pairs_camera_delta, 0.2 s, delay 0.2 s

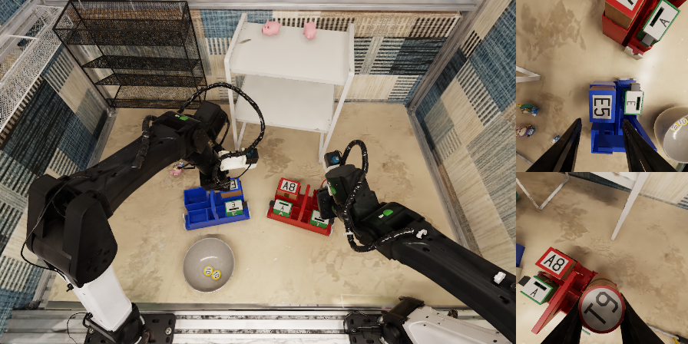R 185 51 681, -4 -21 98, 97 -22 0, 43. L -90 20 714, 27 43 86, 19 85 -48, 52. Camera 744, -1 -52 -86

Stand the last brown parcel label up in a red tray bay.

R: position x=-1 y=+7 z=+13 rotation rx=+0.0 ry=+0.4 rz=+0.4 grip=-11 | L: position x=+0 y=+0 z=+0 rotation rx=+0.1 ry=+0.0 rz=+0.0 grip=-1
